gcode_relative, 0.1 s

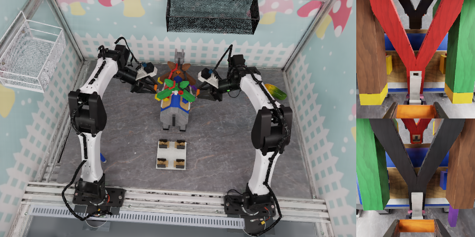R 422 -85 180, 4 84 -54, 100 -5 0, 37. L 432 116 183, -4 -84 -55, -100 5 0, 37. Camera -145 -12 944, 49 2 -87, 6 -100 1

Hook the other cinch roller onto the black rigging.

T1 G91 G1 X-0.1 Y0.3 Z-0.1 A0.0 B0.0 C0.0 S0.0
T2 G91 G1 X-0.7 Y-0.6 Z0.0 A0.0 B0.0 C0.0 S0.0
